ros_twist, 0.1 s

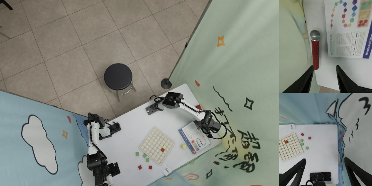R 277 -276 308, 50 -1 -87, -1 -100 1, 94. L 281 447 137, 13 22 -97, -5 -97 -23, 56. Camera 133 -10 1358, -22 11 -97, 46 89 0

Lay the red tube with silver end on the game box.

right_twist: {linear: {x: 0.000, y: 0.000, z: 0.000}, angular: {x: 0.00, y: 0.00, z: 0.00}}
right_gripper: {position: 0.094}
left_twist: {linear: {x: 0.003, y: 0.080, z: -0.088}, angular: {x: 0.15, y: 0.18, z: -0.05}}
left_gripper: {position: 0.055}
